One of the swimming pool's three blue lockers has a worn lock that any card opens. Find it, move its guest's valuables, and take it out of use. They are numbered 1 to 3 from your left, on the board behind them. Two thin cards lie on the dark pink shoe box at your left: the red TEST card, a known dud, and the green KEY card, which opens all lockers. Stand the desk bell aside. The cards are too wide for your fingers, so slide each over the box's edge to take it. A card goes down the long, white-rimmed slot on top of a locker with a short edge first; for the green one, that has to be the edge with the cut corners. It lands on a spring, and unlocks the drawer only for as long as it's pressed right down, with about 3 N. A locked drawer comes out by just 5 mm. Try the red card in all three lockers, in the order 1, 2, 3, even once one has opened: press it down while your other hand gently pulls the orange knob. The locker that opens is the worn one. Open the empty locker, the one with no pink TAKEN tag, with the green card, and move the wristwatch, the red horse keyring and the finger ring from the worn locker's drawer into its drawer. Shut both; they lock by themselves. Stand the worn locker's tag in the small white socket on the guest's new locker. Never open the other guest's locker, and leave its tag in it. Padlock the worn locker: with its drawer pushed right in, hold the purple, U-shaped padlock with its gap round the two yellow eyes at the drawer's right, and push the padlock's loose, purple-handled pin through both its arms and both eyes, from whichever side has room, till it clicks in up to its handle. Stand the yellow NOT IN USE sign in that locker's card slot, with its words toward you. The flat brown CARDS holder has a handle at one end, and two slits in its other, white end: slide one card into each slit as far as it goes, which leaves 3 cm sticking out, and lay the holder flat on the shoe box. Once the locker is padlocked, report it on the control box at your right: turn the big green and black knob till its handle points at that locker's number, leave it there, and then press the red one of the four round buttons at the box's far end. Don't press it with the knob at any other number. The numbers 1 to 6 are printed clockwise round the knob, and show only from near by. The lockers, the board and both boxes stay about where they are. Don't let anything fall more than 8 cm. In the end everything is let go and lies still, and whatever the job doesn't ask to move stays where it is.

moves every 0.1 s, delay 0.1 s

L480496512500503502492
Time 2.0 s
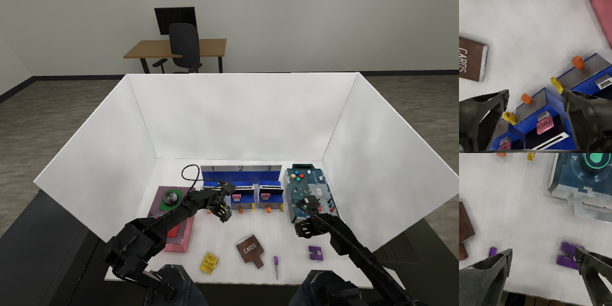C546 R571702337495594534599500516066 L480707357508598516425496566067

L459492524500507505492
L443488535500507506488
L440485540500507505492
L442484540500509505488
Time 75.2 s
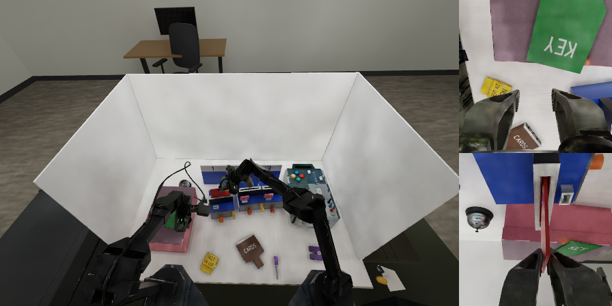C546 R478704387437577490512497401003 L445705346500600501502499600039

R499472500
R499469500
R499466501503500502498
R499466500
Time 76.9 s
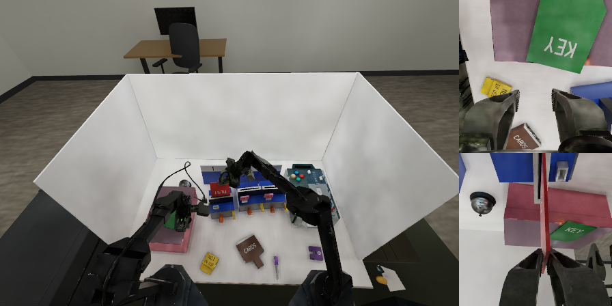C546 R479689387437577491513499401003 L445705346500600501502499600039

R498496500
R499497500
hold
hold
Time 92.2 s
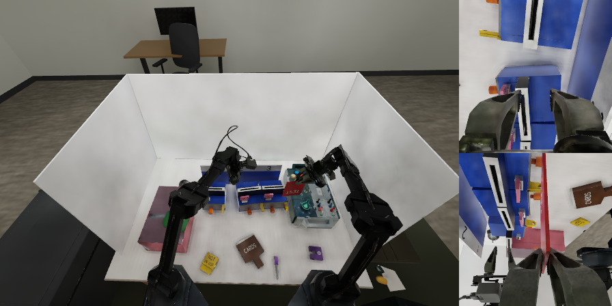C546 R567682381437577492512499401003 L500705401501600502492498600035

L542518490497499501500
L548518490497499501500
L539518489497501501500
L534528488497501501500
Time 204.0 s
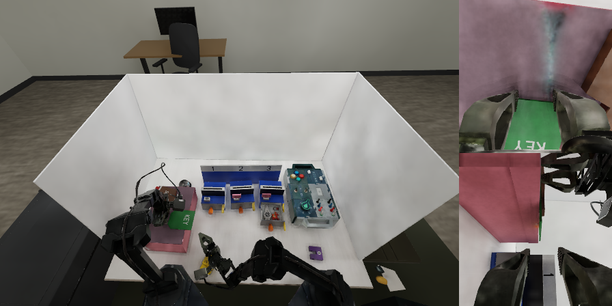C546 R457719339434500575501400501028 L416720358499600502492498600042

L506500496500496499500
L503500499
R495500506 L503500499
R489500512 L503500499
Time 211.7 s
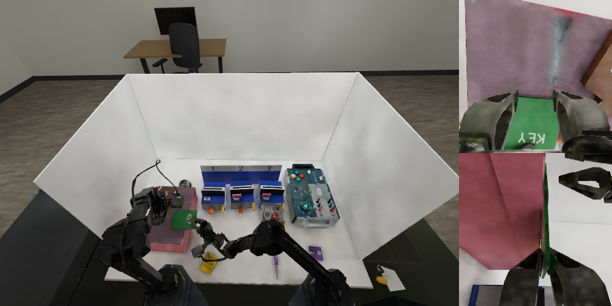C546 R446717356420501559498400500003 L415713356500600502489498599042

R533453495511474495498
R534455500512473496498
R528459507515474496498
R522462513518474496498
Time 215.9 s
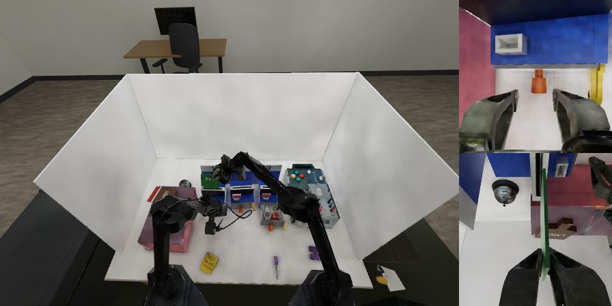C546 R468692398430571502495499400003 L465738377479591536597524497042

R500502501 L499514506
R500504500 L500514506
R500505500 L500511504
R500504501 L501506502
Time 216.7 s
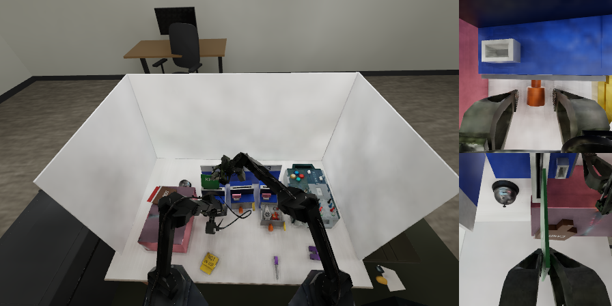C546 R468693398430571503495499400003 L464742379479591536597524497042

R501506501 L500502500
R500506501
R502506502
R505506502500500498498
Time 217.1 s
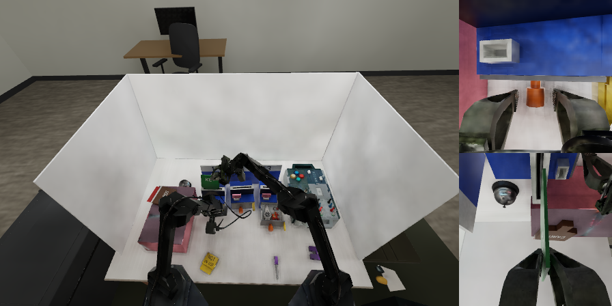C546 R468693398430571503496499400003 L465742379479591535597524497042

R506506502
R507506502500500497498
R507507503500500497498
R507507503500500497498
R507508503
R508511503
R508512503
R508512504
R508511503
R508511503
R508511503
R508512503500500497498
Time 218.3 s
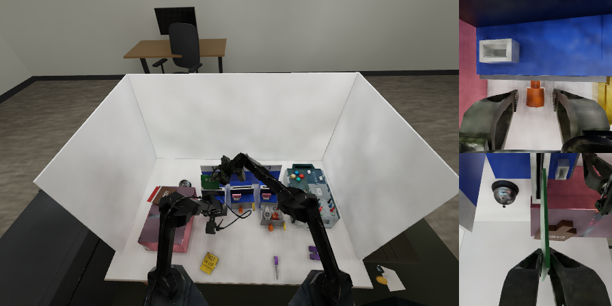C546 R468693398430571503496500400003 L465742379479591535597524497042

R508511503
R508513503499500497498
R507511502
R508512503500501497498
R508512503500501497498
R507511503
R508512504499500497498
R508511503
R507512503
R509505503499500499498
R510497502499500501498
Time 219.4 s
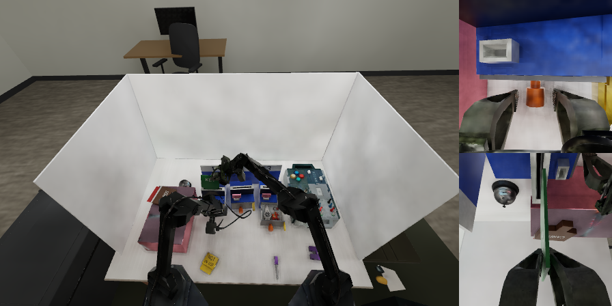C546 R468693398430571503496500400003 L465742379479591535597524497042

R511490503499501503498
R511482503499501504498
R508484502500501503498
R506485503501501503498
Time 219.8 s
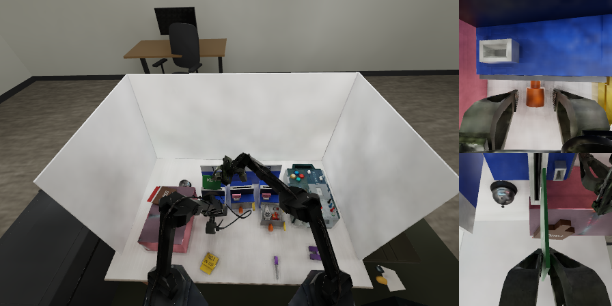C546 R470693397428570501497497400003 L465742379479591535597524497042

R501487503502501501498
R499489503502501499498
R497490503
R497490503
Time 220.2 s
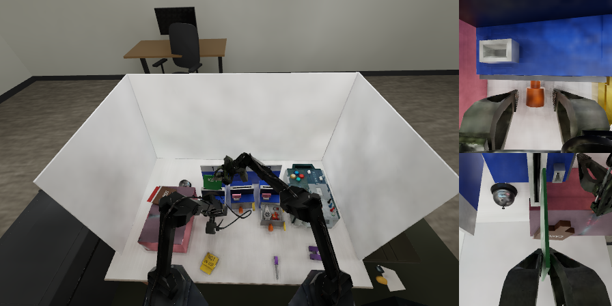C546 R471693397430571501496498400003 L465742379479591535597524497042

R496492502502500499498
R494494501
R492496501501500498498
R493498500
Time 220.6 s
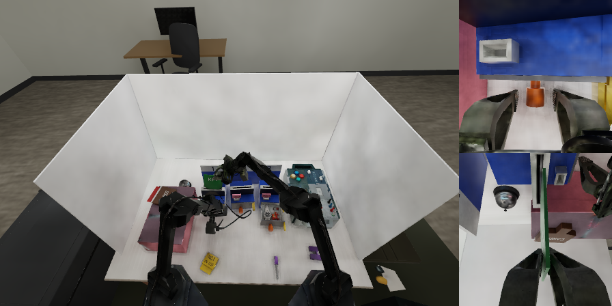C546 R471693398432573502495498400003 L465742379479591535597524497042

R494496501
R495496501
R496496501
R496496500
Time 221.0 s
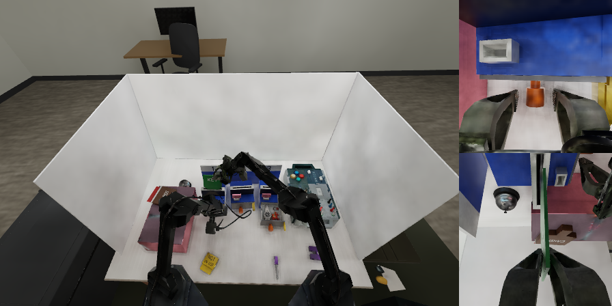C546 R470693398432574502495499400003 L465742379479591535597524497042

R496496500
R497496501
R497496500
R499497501
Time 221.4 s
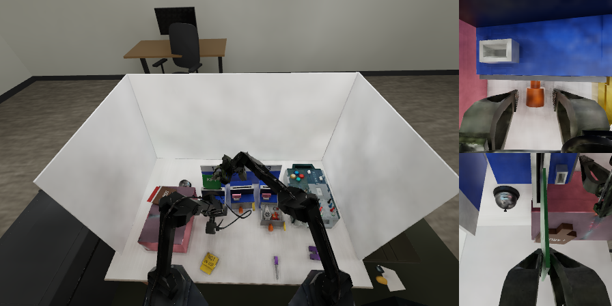C546 R469693398432573502496499400003 L465742379479591535597524497042

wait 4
R500502500
R500503500
R500503500
R500504500
R500504500
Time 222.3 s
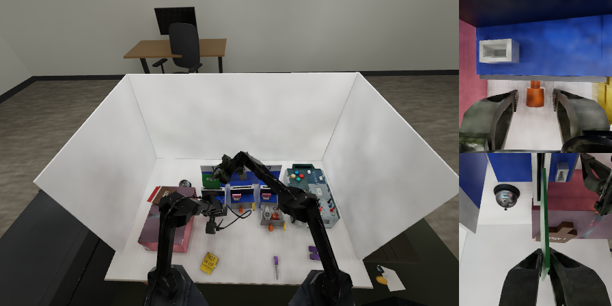C546 R469692398432573503495499400003 L465742379479591535597524497042

R501505499
R501505499
R501507498
R501508498
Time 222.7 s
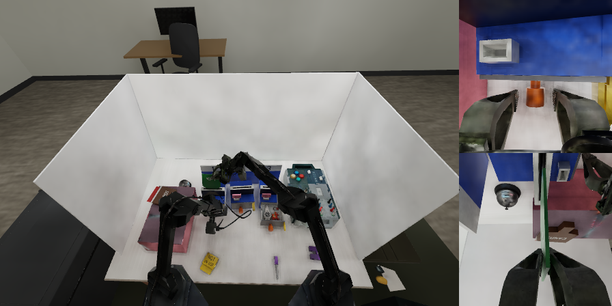C546 R469693399431573503495499400003 L465742379479591535597524497042

R502508498
R503508499
R504508500
R504509499
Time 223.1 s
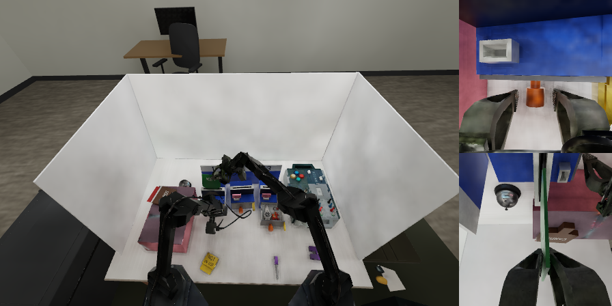C546 R469693399431572503495500400003 L465742379479591535597524497042

R505510500
R505512500
R505510501
R505509501
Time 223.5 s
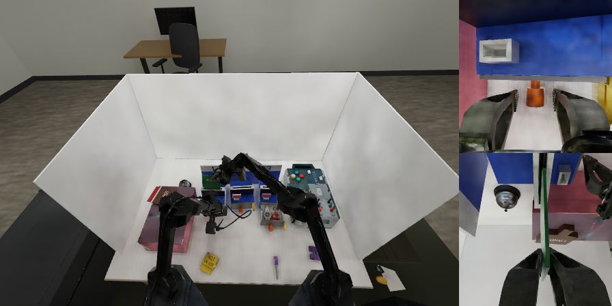C546 R469695398431572503496500400003 L465742379479591535597524497042

R505507500
R505507500
R505506500
R504504500
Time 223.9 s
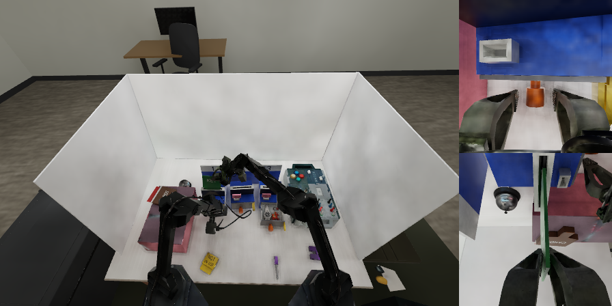C546 R469696398431573503495500400003 L465742379479591535597524497042

R502502500
hold
hold
hold
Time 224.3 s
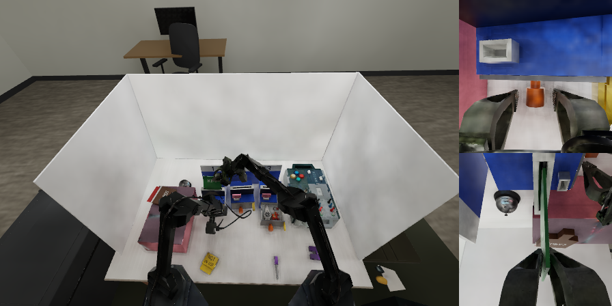C546 R470697399432573503495499400003 L465742379479591535597524497042

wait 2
R501503500
R502507500500499499498
R501509500
R501511501501499497498
R499514500500500496498
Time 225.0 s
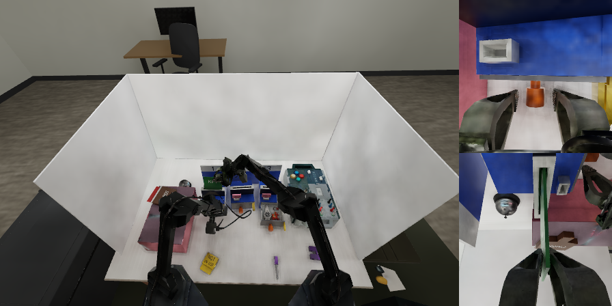C546 R470698399432573502496499400003 L465742379479591535597524497042

R498516500500500494498
R496521501500500494498
R495520501500499494498
R497515501500499496498
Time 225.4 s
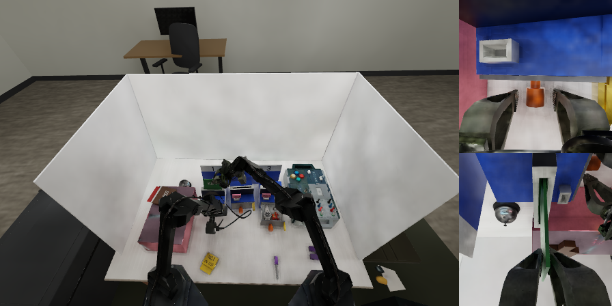C546 R469704399436577502496499400003 L465742379479591535597524497042

R498512501
R498510501
R498514500
R498510500
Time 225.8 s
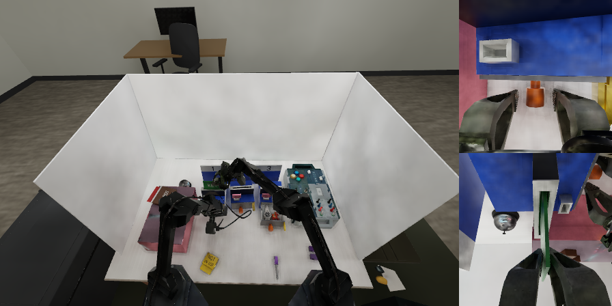C546 R469707399437578501496499400003 L465742379479591535597524497042

R499506500
R499507499
R500507499 L500501499499500500465
R500507499 L500500500500500500465
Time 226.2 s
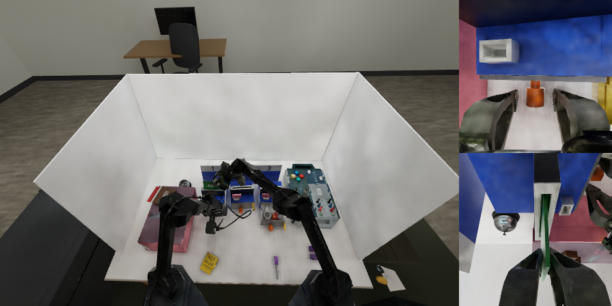C546 R469708399437578502496499400003 L465742379479591535597524497029

R499507499 L500500500500500500479
R499506499 L500500500500500500485
R500506499 L500500500500500501485
R500506499 L500500500500500500485
R500507499 L500500498
R500507499 L500500495
R500507499 L500500494
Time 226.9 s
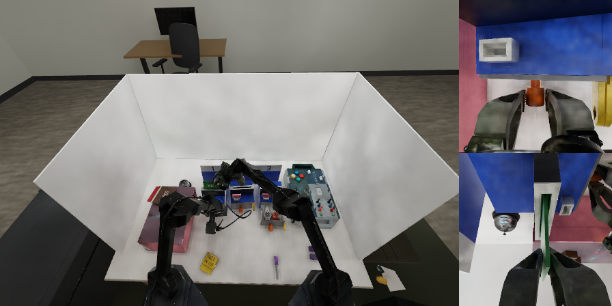C546 R469708399437578502496499400003 L465742379478591535597524497023

R499505499 L499500492
R499506499 L500500491
R500506499 L500499490
R499505499 L500500491
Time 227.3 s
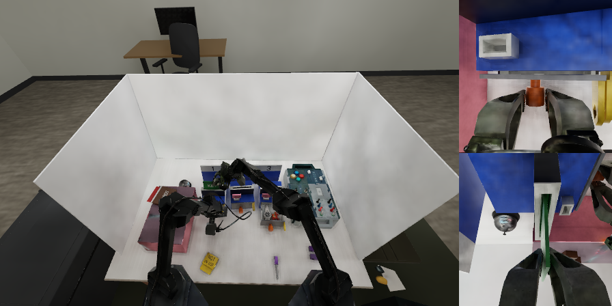C546 R469708399437578502496499400003 L464742377478591536597524497023

R499505499 L499500493
R500506499 L500500495
R499506498 L500500495
R499507498 L499500495
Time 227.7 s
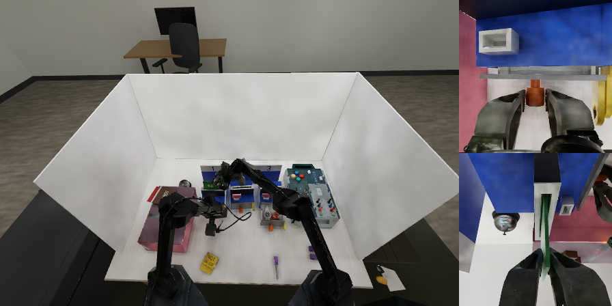C546 R469708399437578502496499400003 L464742377478591536597524497023

R500505499 L499500495
R500506499 L500499497
R499506499 L500500497
R499505498
R500505499
